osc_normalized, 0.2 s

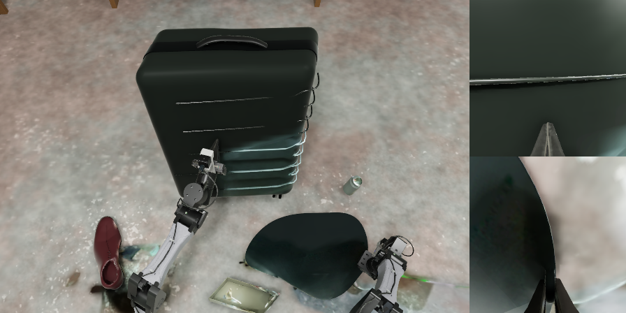R 258 -495 42, 13 4 -99, -58 -81 -11, 10. L 555 58 483, 91 -26 31, -28 -96 1, 0. Camera 16 -13 1436, 46 1 -89, 0 -100 -1

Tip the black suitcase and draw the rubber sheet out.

[-0.096, -0.218, -0.011, 0.002, 0.007, 0.006, 1.00, 0.000, 0.000, 0.000, 0.000, 0.000, 0.000, 1.00]
